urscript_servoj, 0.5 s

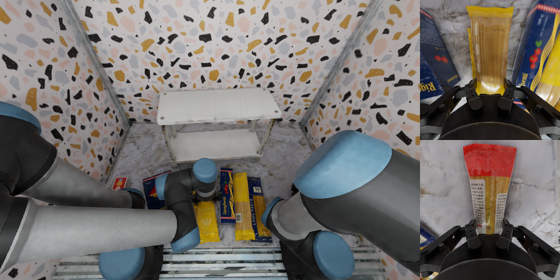R joints -226 -101 152 -131 -93 -20, 240 -384 21, -16 8 -98, -44 -90 0, 59. L joints -253 -101 148 -136 -90 -80, 210 69 50, 0 1 -100, 11 -99 -1, 63. Camera -56 64 794, 64 -2 -77, -1 -100 2
servoj([-3.9529, -1.7675, 2.6464, -2.2797, -1.6315, -0.3528]) # right
rq_move(77) # right
servoj([-4.4218, -1.7636, 2.5771, -2.3765, -1.5691, -1.3880]) # left
rq_move(66) # left

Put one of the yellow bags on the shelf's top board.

rq_move(198) # right
servoj([-4.4239, -1.7765, 2.5725, -2.3623, -1.5687, -1.3899]) # left
rq_move(186) # left
